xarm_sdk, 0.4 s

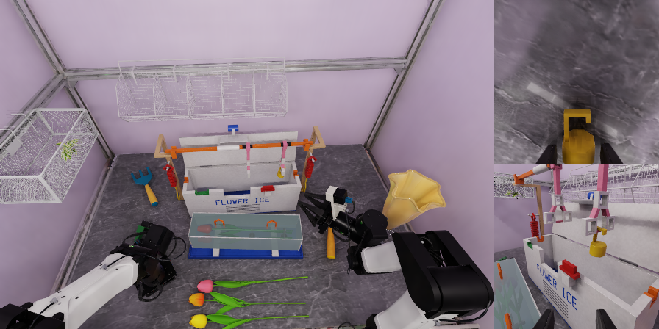R 344 -177 187, 62 78 9, 78 -62 0, 35. L 195 260 19, 13 7 -99, 53 -85 1, 36. Camera -62 11 809, 67 -3 -74, -5 -100 -1
right.set_servo_cartesian([344.2, -176.7, 187.0, 2.1, -84.7, -130.7])
right.set_gripper_position(324)
left.set_servo_cartesian([195.2, 259.7, 19.1, 179.5, -8.3, 32.2])
left.set_gripper_position(332)

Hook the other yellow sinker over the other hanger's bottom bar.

right.set_servo_cartesian([344.2, -176.7, 186.9, 1.9, -84.7, -130.5])
right.set_gripper_position(334)
left.set_servo_cartesian([195.3, 259.7, 24.0, 179.5, -8.3, 32.2])
left.set_gripper_position(0)
